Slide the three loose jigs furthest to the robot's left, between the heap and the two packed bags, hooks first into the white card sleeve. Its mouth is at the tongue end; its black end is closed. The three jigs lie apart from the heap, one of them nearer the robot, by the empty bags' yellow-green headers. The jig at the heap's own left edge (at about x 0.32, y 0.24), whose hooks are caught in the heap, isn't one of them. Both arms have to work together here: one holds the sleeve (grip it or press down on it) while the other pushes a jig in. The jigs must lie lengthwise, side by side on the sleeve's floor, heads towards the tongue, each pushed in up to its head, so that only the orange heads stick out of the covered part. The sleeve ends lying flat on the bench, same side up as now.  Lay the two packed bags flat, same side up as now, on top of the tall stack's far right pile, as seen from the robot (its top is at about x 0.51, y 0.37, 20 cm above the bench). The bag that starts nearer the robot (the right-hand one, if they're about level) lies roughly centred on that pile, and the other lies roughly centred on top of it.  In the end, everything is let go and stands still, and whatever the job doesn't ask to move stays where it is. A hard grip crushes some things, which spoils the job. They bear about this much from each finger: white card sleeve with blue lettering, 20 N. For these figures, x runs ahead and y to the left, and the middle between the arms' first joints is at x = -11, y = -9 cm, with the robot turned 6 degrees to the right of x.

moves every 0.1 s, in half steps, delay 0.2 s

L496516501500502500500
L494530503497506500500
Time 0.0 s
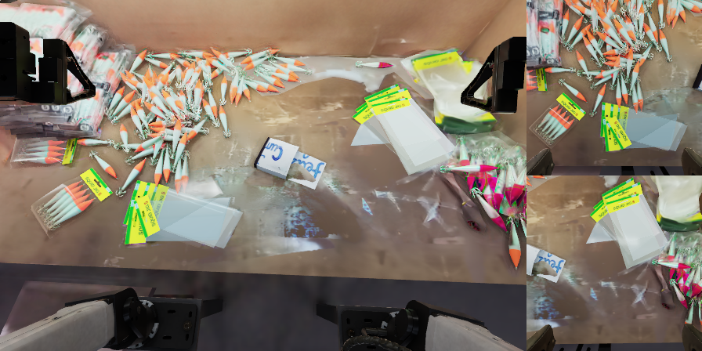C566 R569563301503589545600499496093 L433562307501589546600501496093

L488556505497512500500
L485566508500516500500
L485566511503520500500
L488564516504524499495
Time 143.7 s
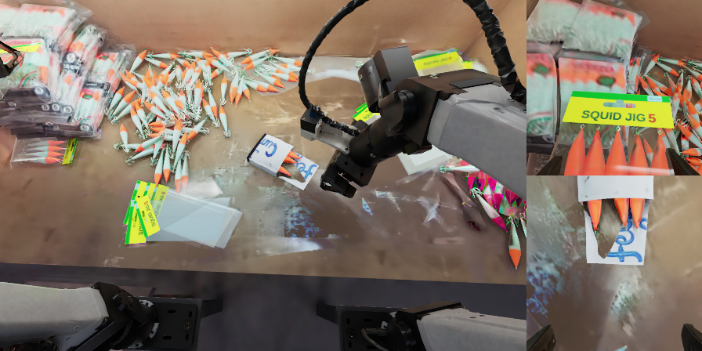C566 R531618306475596515552501585093 L385578341493564576599493514069

L485464513514496512500
L493478507507498507500
L497486503504498504500
L500490500
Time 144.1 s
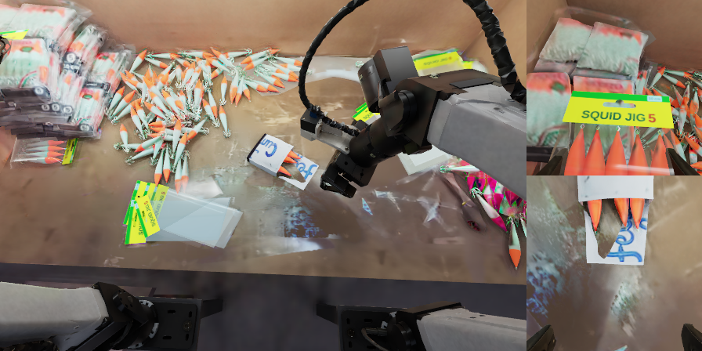C566 R531618306475596515552501585093 L382574344488559580599498517069

L501492499
L503494497
L503494497
L503494497
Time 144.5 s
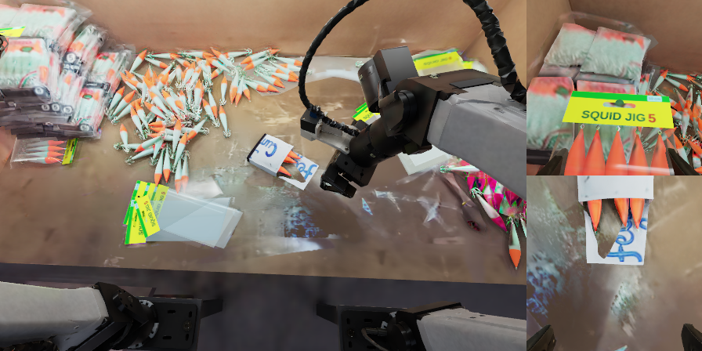C566 R531618306475596515552501585093 L382573344487558580598499517069

L503494497
L503496497
L503496497
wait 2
L500504500
L500504500
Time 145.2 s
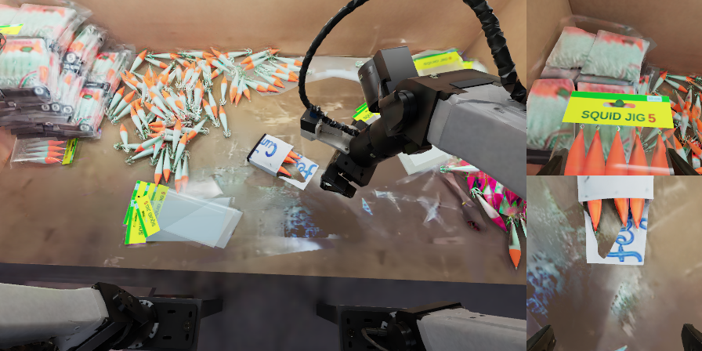C566 R531618306475596515552501585093 L382572344486558580599499517069

L500504500
L500504500
L500504500
L500504500
L500504500
L498506515
L494508529
L490512558
L482526578
L481534577
L478536580
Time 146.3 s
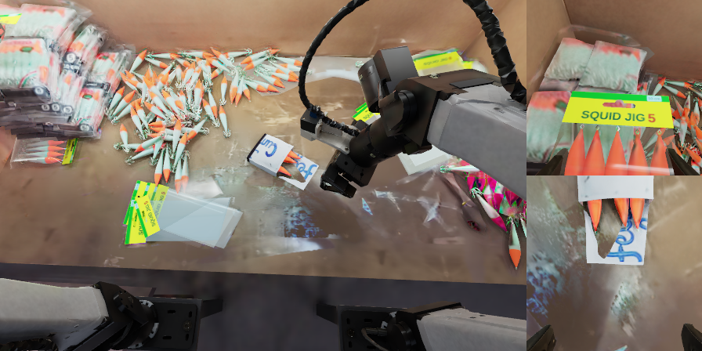C566 R531618306475596515552501585093 L382570349487556582599500516069

L477530581
L477524581
L479532581
L479538581494498497500
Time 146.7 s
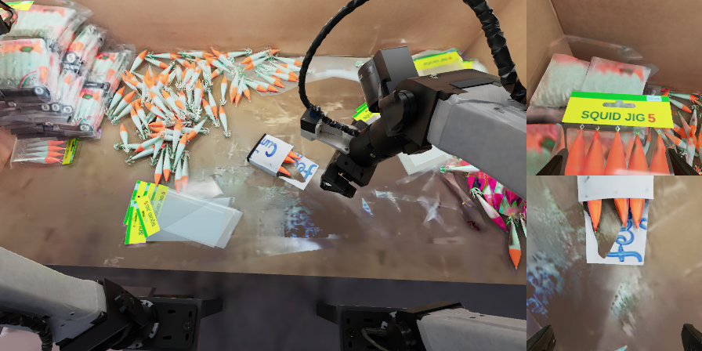C566 R531618306475596515552501585093 L380572362487557582599500515069

L480542576494498497500
L483550573493496495500
L486558564490496495500
L487556557492496497500
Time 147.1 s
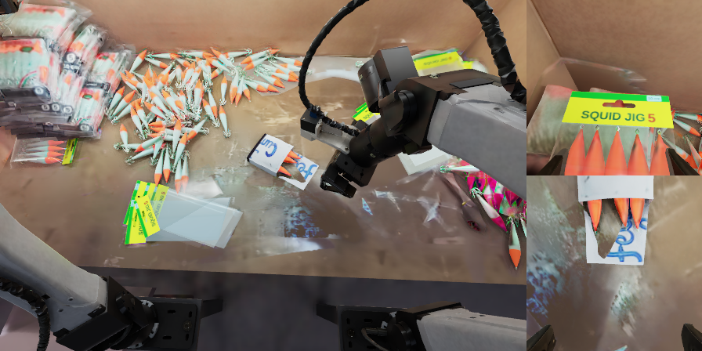C566 R531618306475596515552501585093 L377573376487555583599501515069

L489560545492496497500
L491562532490496495500
L490560525493498495500
L491554522494498497500
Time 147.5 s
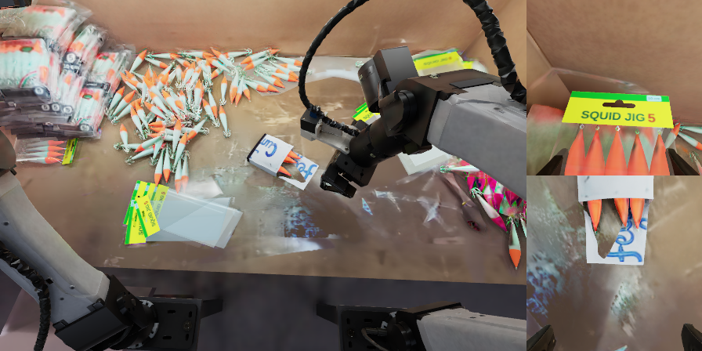C566 R531618306475596515552501585093 L377576385487556582599500516069

L492548515494498497500
L492544515
L492542515
L494544517
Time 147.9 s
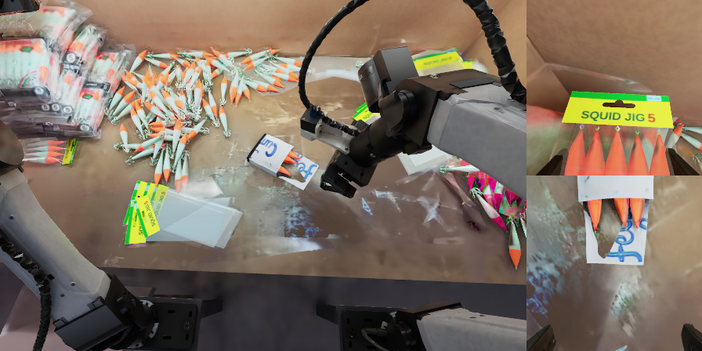C566 R531618306475596515552501585093 L376580387487557581599499516069

L491546517
L492550515
L492552512
L491552511
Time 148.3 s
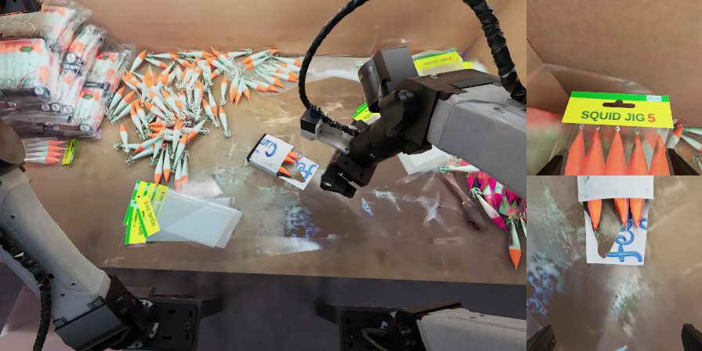C566 R531618306475596515552501585093 L376581387487557581599500516069

L492550510494498497500
L492546510
L492546510
L494546508
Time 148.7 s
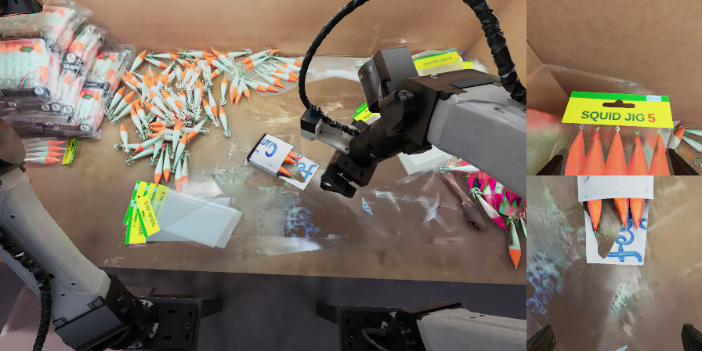C566 R531618306475596515552501585093 L376581388487556582599500516069

L495542507
L497528503
L499512501
L500504500
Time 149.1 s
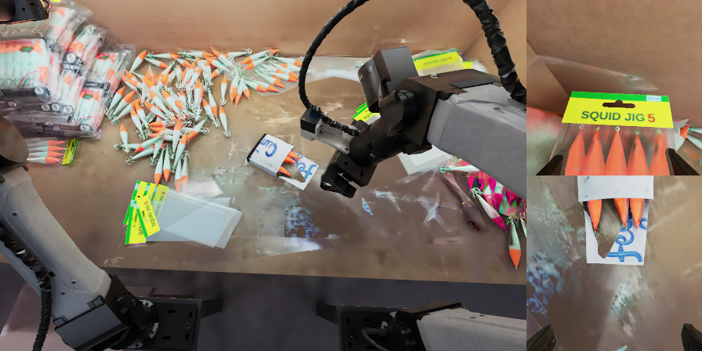C566 R531618306475596515552501585093 L376586389487558580599499517069

L500504500
L500504500
L500504500
hold
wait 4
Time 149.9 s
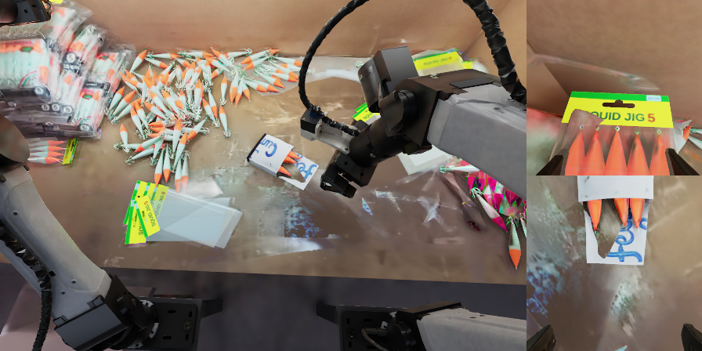C566 R531618306475596515552501585093 L376587389487558580599499517069

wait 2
L500498497499500501525
L500498497499500501525
L500498497500500500516
L500494500
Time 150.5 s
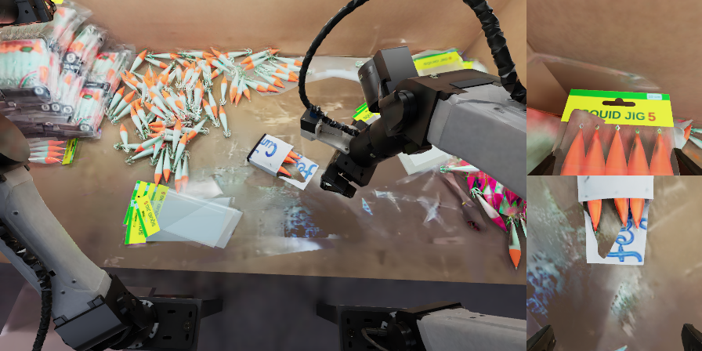C566 R531618306475596515552501585093 L376588389487558580599499517085

L500494500
L500494500
L500494500
L500494500
L500494500
L500494500
L500490500
L500486500
L500474500
L500460500
L500442494504500502500
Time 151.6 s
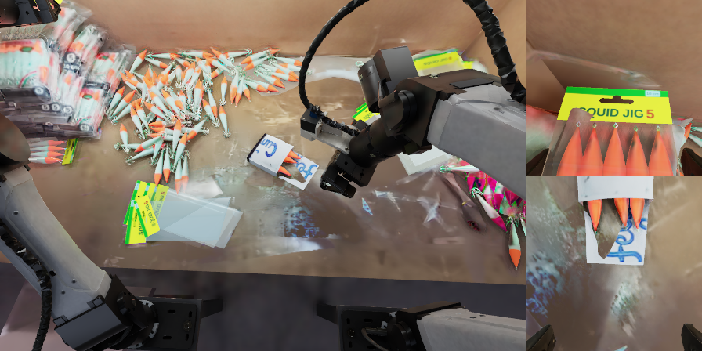C566 R531618306475596515552501585093 L376588389487559580599499517092

L502442487504500502500
L508460458
L513454434494502497500
L520444412
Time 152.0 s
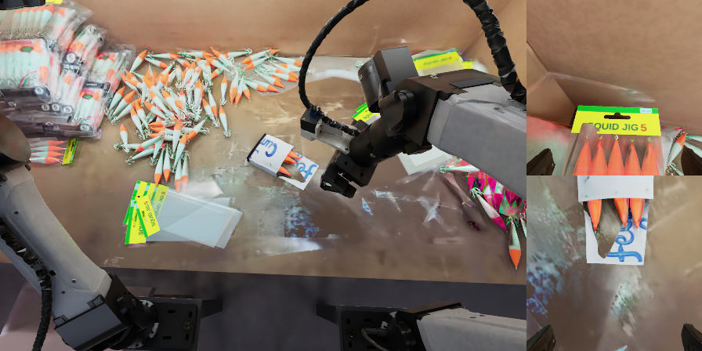C566 R531618306475596515552501585093 L375580389486556582599500517093

L516422402501502501500
L514426406
L515438413507504505500
L518462413506506503500
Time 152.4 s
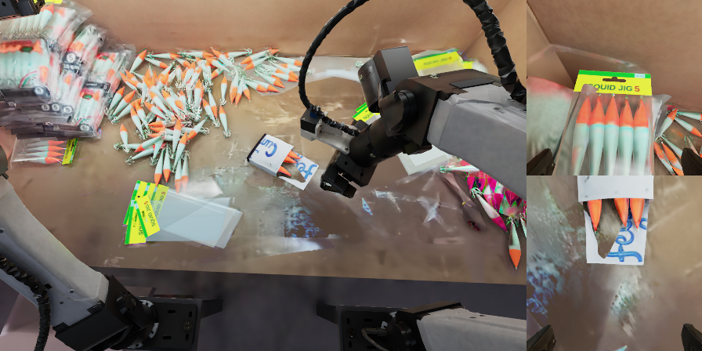C566 R531618306475596515552501585093 L378577377487561578598498518093

L521476410506506503500
L514472436507506505500
L513462437508504506500
L516460434511504506500
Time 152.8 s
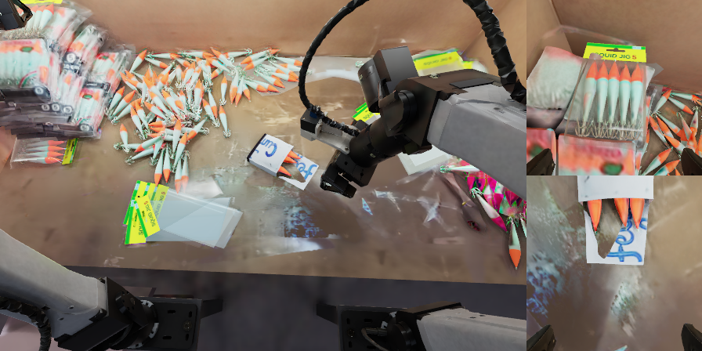C566 R531618306475596515552501585093 L380575363487562577598497519093

L519472415508504506500
L516470434508504506500
L511468435510496508500
L513478434508490506500
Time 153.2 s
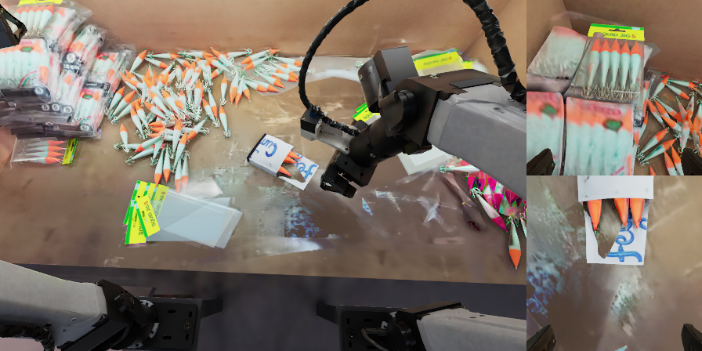C566 R531618306475596515552501585093 L382574351486562577598497520093

L513490428506486503500
L504488421506474503500
L497486419507462505500
L494490435505466506500
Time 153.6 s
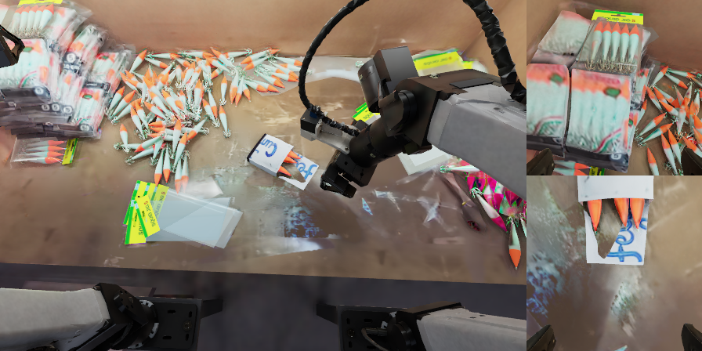C566 R531618306475596515552501585093 L385574341482561577597498524093

L492494432505460506500
L492498426505456506500
L494502437504462502500
L490508442506460503500
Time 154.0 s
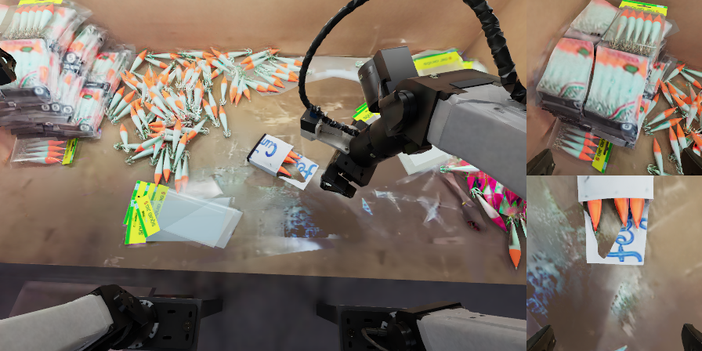C566 R531618306475596515552501585093 L386575330468560574592500540093

L483520443506454503500
L476552441501448501500
L469560445503444503500
L468536465505456506500
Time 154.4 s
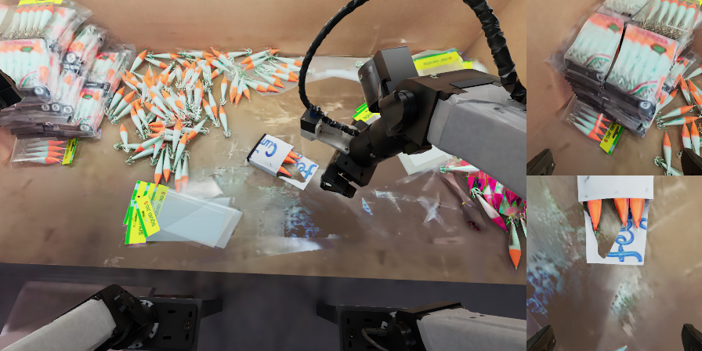C566 R531618306475596515552501585093 L386580321455560566583500556093

L467536470508454506500
L466538477510452508500
L473534482508460506500
L472550485504458504500
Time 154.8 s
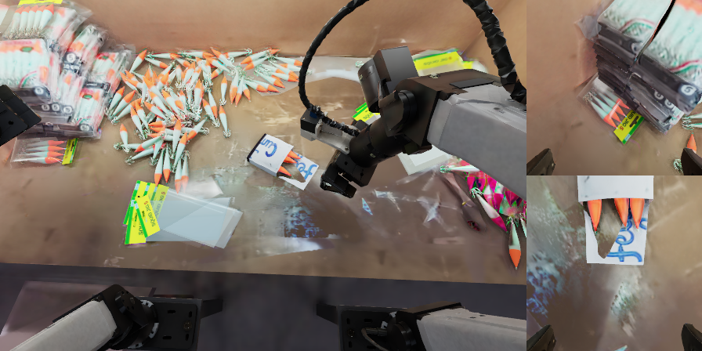C566 R531618306475596515552501585093 L383590315442561554569501573093

L469558487505452506500
L475548490505460506500
L476558489503456506500
L474550489505456506500
